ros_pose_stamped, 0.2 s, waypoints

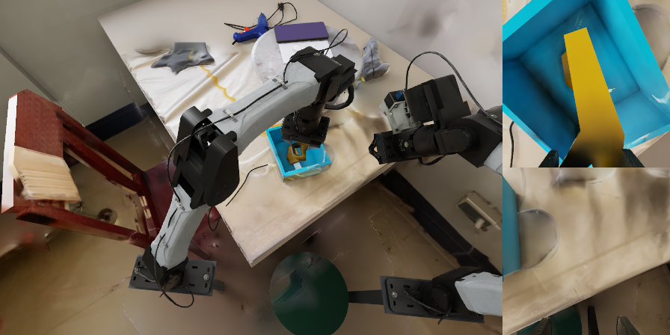R 313 -187 150, 45 11 -89, 25 -97 1, 48. L 332 6 124, 7 -2 -100, -23 -97 1, 46. Camera -29 85 658, 46 7 -88, 9 -100 -4
right_pose: {position: {x: 0.3131, y: -0.1869, z: 0.1500}, orientation: {x: -0.963, y: -0.125, z: -0.237, w: 0.028}}
right_gripper: {position: 0.0479}
left_pose: {position: {x: 0.3318, y: 0.0056, z: 0.1244}, orientation: {x: 0.992, y: -0.118, z: 0.035, w: 0.008}}
left_gripper: {position: 0.0457}

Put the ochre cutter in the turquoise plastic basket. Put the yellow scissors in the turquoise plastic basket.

right_pose: {position: {x: 0.3108, y: -0.1892, z: 0.1492}, orientation: {x: -0.963, y: -0.133, z: -0.232, w: 0.031}}
right_gripper: {position: 0.0484}
left_pose: {position: {x: 0.3314, y: 0.0077, z: 0.0942}, orientation: {x: 0.994, y: -0.105, z: 0.007, w: -0.003}}
left_gripper: {position: 0.0001}
